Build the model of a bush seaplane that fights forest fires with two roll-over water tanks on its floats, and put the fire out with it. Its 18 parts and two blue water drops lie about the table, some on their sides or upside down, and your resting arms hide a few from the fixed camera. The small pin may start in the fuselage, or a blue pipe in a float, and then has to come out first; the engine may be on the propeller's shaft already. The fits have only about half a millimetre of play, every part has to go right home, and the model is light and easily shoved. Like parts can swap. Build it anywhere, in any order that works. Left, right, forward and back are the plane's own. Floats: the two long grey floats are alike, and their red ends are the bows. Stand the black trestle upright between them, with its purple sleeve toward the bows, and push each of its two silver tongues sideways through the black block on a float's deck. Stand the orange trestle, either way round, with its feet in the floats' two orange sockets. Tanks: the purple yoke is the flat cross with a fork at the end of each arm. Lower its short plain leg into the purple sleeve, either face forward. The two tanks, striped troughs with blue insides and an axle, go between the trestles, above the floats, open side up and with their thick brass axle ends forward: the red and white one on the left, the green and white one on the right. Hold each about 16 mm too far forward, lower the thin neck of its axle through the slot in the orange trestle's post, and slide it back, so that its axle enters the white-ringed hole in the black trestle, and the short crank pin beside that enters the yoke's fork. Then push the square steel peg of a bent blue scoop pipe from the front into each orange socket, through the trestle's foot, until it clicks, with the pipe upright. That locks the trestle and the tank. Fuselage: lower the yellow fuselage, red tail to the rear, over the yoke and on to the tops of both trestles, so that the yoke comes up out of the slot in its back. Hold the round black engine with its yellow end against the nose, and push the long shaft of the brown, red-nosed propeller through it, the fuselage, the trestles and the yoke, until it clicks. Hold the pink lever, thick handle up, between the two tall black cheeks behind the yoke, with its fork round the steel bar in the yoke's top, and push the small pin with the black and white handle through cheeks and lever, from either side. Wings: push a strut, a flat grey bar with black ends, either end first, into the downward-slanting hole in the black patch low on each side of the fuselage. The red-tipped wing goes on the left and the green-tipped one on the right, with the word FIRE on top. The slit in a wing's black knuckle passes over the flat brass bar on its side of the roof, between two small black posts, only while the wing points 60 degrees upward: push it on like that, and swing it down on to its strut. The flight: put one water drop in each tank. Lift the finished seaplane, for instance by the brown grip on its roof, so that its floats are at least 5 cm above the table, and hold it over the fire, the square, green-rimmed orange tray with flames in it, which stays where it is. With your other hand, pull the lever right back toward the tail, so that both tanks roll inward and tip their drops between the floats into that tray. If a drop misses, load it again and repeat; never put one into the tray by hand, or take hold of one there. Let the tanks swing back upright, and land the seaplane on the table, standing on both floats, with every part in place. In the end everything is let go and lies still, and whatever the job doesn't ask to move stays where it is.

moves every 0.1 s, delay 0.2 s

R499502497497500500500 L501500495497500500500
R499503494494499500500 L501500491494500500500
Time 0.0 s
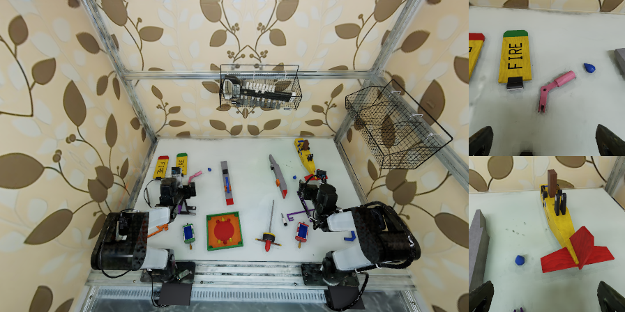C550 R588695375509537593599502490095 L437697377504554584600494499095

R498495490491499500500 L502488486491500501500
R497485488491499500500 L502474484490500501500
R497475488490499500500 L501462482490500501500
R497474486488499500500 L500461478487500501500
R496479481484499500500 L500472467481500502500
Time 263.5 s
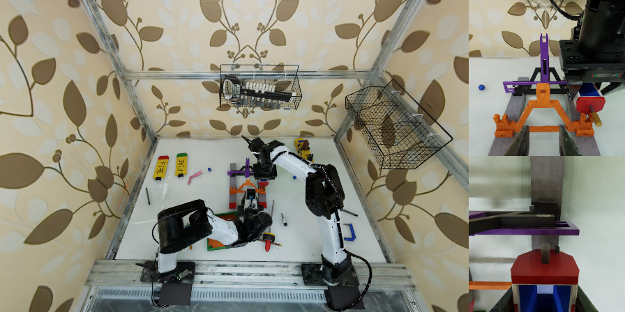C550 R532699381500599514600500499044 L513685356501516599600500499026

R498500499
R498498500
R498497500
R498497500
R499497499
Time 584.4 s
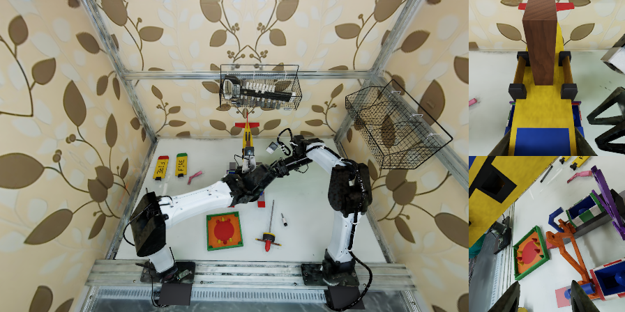C550 R531675373411542485518565573046 L512657369502548588600500498045

L502507502
L502507502
L502507502
L501507501500500500490
L501508501
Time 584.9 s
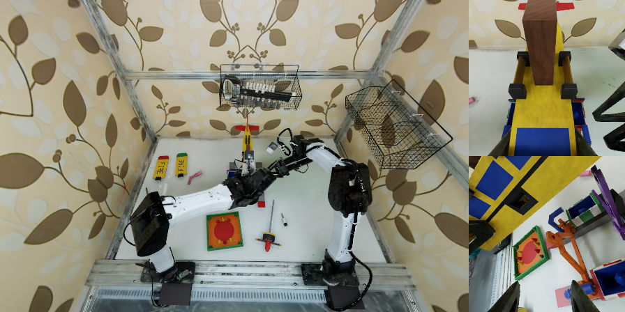C550 R531675373411542485518565573046 L512662369502548588600501498045

L501506500
L501505500
L501502501
L501502501
L501502500
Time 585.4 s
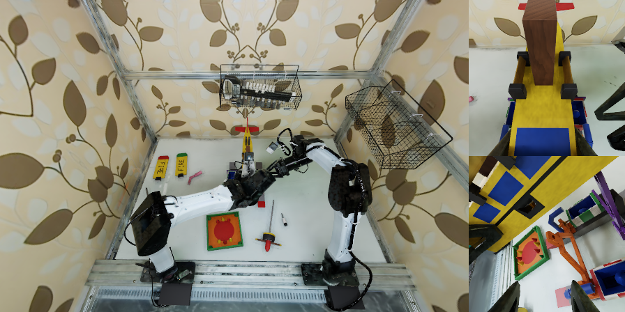C550 R531675373411542485518565573046 L512663369502548588600501498045

L501502500
L500502500
L501502500
L500502500
L501502500
L500502500
L501502500
L501502500
L501503501
L501505501
L501508501
L501511502
L501513502500501500490
L501513502
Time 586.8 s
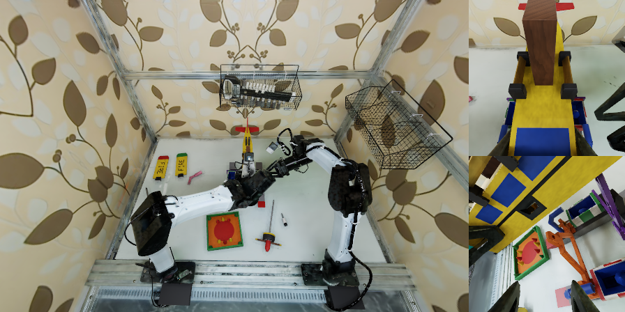C550 R531675373411542485518565573046 L512665369502547588600501498045

L501512502
L503510503
L503507503
L503508502
L502510501
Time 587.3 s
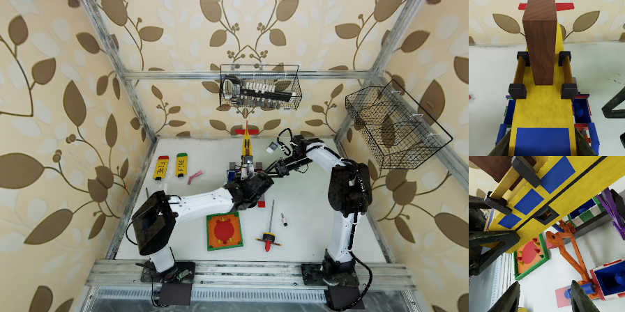C550 R531675373411542485518565573046 L511669370502547588600501498045

L502510500
L501511500
L501509500
L501507500
L502506500
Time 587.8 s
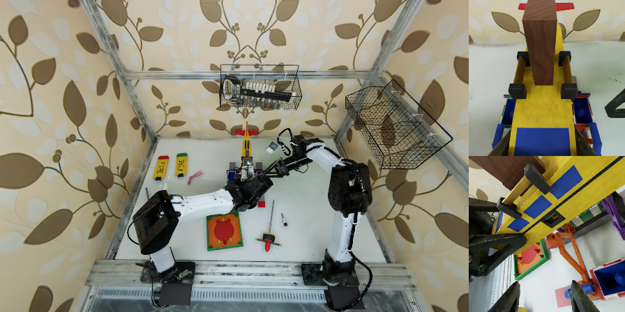C550 R531675373411542485518565573046 L511671370502546589600501498045

L502505500
L502505500
L502504500
L502504500
L501504500
L501503500
L502503500
L502502500
